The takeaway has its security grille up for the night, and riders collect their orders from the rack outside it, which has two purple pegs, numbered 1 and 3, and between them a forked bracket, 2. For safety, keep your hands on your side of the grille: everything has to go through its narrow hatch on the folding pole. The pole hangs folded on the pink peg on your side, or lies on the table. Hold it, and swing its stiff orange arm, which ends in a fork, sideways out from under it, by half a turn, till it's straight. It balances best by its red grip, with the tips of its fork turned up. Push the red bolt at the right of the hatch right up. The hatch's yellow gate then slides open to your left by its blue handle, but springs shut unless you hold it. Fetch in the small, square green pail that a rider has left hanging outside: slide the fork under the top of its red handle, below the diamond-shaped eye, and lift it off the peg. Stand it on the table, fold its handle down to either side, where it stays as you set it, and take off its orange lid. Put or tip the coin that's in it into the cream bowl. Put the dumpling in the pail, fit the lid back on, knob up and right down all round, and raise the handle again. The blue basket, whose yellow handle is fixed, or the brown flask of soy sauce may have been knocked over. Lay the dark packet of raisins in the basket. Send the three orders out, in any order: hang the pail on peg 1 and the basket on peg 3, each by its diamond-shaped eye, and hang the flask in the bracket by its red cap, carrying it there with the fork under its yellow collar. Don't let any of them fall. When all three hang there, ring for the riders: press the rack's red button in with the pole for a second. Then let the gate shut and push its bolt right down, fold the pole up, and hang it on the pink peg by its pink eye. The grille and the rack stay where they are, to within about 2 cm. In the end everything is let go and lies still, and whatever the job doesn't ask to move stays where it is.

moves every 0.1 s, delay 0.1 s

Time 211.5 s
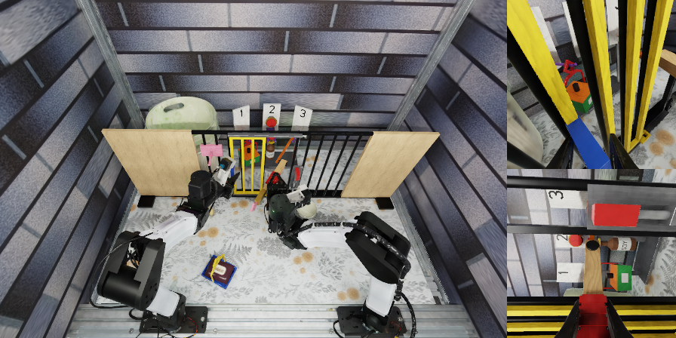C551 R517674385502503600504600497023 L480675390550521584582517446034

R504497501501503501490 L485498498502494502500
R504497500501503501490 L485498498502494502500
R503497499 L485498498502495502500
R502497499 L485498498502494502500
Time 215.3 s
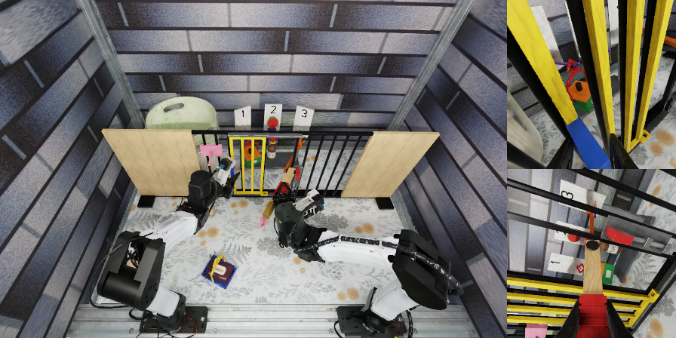C551 R523668369502513599533594487023 L480675390550521584582517446034

R470524470485461469490 L485498498502494502500
R471522473486461470490 L485498498502494502500
R471522474486461471490 L485498498502494502500
R471522476487461471490 L485498498502494502500
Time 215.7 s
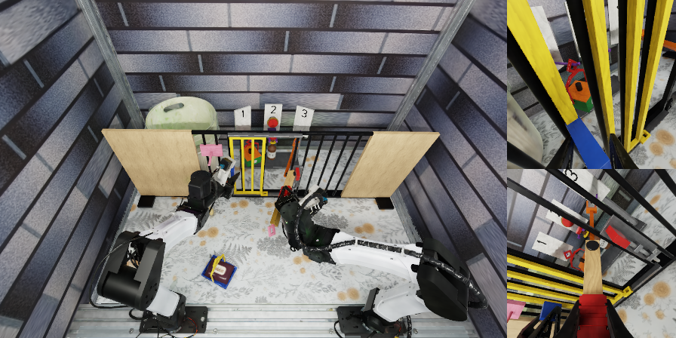C551 R525669366494523597558580485023 L480675390550521584582517446034

R470522477487461471490 L485498498502494502500
R469519478488461472490 L485498498502494502500
R469515479490461474490 L485498498502494502500
R468509480491461476490 L485498498502495502500
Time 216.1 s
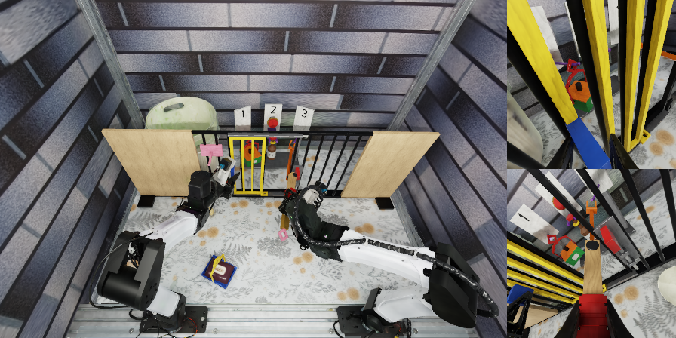C551 R528673366490533594580559488023 L480675390550521584582517446034

R467505482493462478490 L485498498502494502500
R466502484494462479490 L485498498502494502500
R466503484495462479490 L485498498502494502500
R466503485496462480490 L485498498502495502500
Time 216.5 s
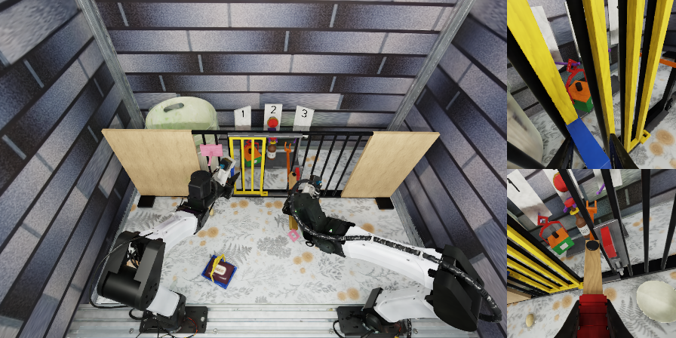C551 R530675367488539591594535497023 L480675390550521584582517446034

R466503486496463480490 L485498498502494502500
R465502487497462481490 L485498498502494502500
R464501488498462482490 L485498498502494502500
R464504489498462485490 L485498498502495502500
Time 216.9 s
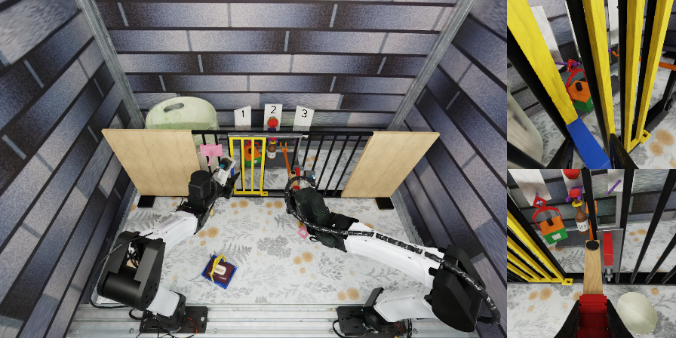C551 R532676370487543589599511509023 L480675390550521584582517446034

R465506490497462488490 L485498498502494502500
R466506492497463493490 L485498498502494502500
R467507493496465498490 L485498498502494502500
R467506493496467501490 L485498498502494502500
